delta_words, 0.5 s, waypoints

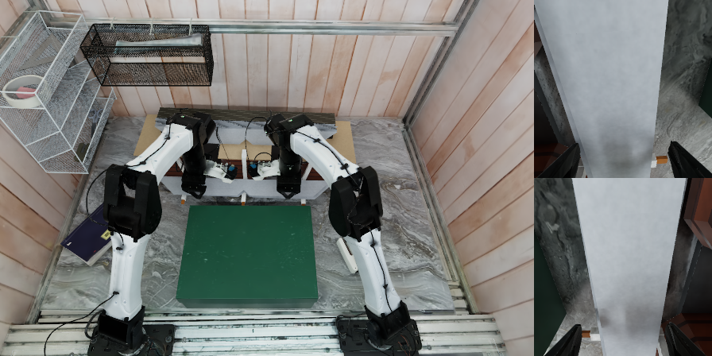R 74 818 531, 1 100 -1, 4 1 100, 74. L -193 829 537, -2 100 -5, -6 -5 -100, 74. Camera 898, 1 83 56, 100 -1 0

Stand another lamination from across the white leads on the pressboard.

R left 1 down 9 away 6 tipaway 2 tipleft 1 close 1 L right 2 away 4 tipaway 2 ccw 1 tipright 1 close 1
